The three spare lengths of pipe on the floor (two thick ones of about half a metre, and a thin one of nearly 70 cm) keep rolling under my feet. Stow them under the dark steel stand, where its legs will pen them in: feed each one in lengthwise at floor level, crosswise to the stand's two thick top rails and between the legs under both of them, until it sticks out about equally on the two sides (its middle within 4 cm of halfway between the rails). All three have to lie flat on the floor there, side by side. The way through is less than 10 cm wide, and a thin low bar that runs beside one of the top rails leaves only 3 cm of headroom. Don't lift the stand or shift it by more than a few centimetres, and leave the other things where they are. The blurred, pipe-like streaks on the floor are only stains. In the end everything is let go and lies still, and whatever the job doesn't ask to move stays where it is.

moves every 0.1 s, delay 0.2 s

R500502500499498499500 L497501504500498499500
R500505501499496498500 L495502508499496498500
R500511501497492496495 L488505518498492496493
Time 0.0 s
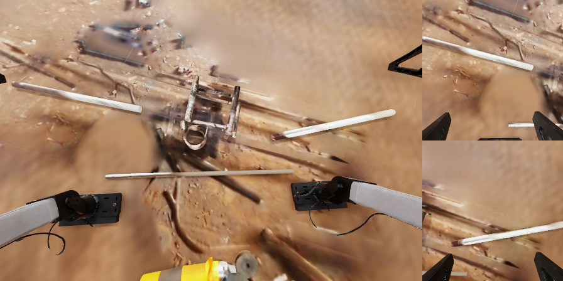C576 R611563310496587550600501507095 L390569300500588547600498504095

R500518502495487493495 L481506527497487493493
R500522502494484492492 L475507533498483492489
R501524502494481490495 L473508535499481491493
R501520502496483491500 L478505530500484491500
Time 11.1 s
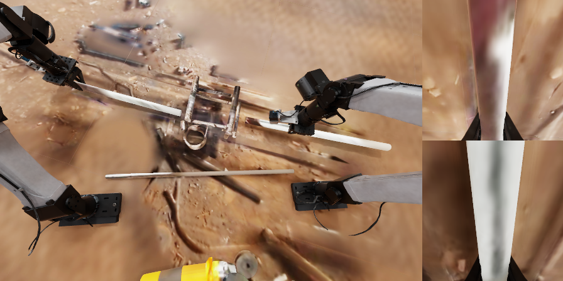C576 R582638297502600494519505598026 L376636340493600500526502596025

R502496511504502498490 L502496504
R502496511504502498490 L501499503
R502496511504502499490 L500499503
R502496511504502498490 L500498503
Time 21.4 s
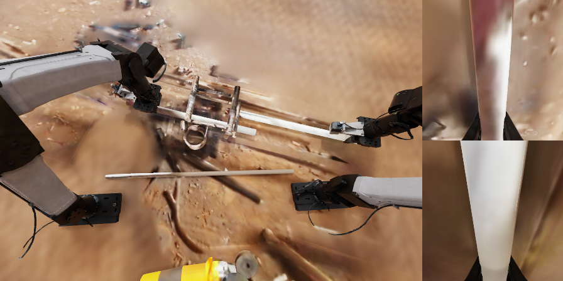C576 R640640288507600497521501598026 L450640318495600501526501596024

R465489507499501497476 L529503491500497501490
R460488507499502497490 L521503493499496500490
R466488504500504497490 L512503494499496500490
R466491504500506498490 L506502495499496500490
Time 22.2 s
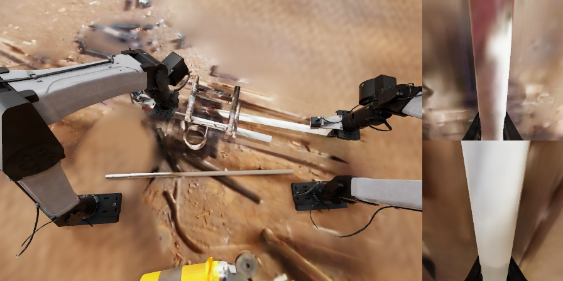C576 R620638294509600496516502599026 L464641314495600501527500596024

R464495509501507499490 L502500498
R462495511501506499490
R461495514501506499490
R464495514502506499490
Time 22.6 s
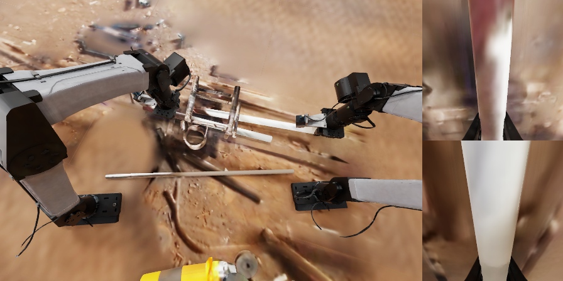C576 R607638295509599496516503599026 L465641313495600501527501596024

R463495513502507499490
R461495513502507500490
R462495513502506500490
R460495514502506500490
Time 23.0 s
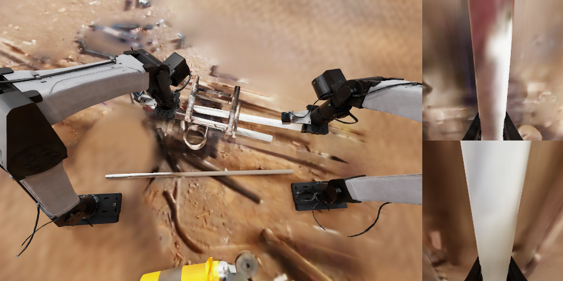C576 R594639299510599496516503599026 L465641313495600500526501597024

R459495514501506500490
R461495513501506500490
R461495512502506500490
R465495510502506500490
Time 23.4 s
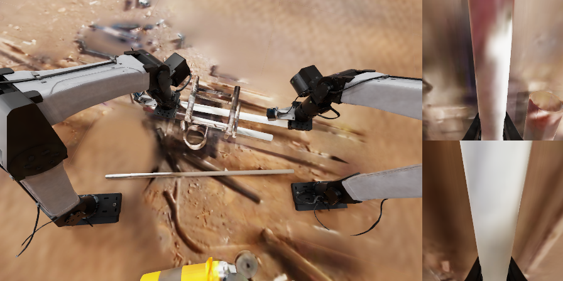C576 R582639303510599496516503599026 L466641313495600500525501597024

R468495509501505500490
R475495509501505501490
R479495508501504501490
R482495506501504501490
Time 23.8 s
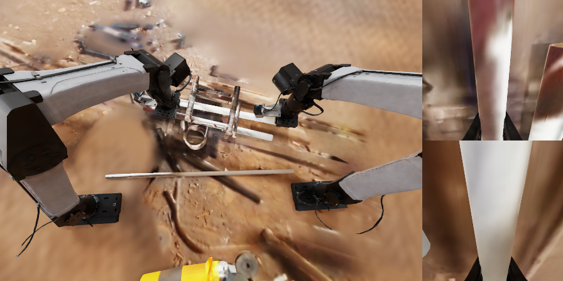C576 R571640305510599496518502598026 L466641313495600500525501597024

R482495506501503501490
R483495506502503501490
R485495506502503501490
R486495506
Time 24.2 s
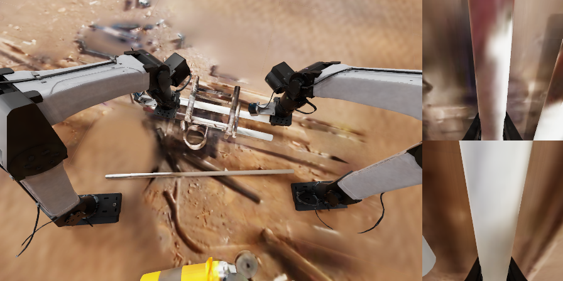C576 R567640307510599496519502598026 L466641313495600500525501597024

R486496506
R485496507
R486496506
R489496506
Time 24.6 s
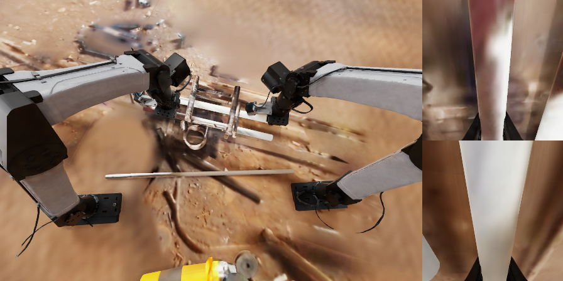C576 R565640307510599496520502598026 L466641313495600500525501597024

R492496505
R493496505
R493496505
R493496505
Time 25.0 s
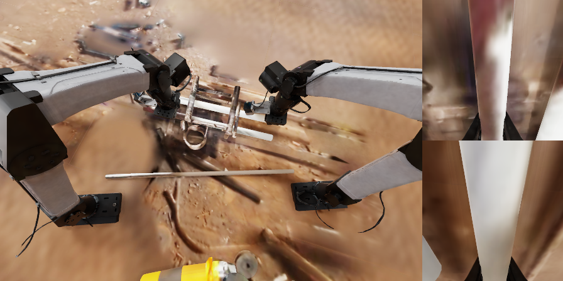C576 R563640307510599496520502598026 L466641313495600500525501597024

R493496504
R495496504
R496497503
R497497504
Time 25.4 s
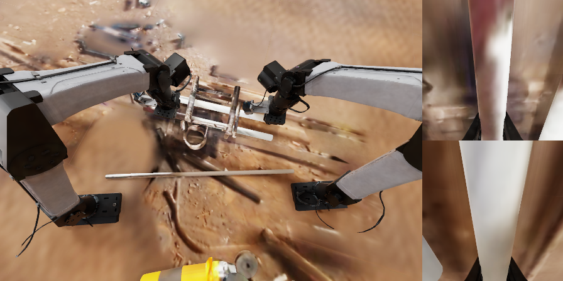C576 R562640308510599496521502598026 L466641313495600500525501597024

R497498504
R497498504
R497498504
R497498504
R497498504
R497498504
R497498503
R497498503
R497498502
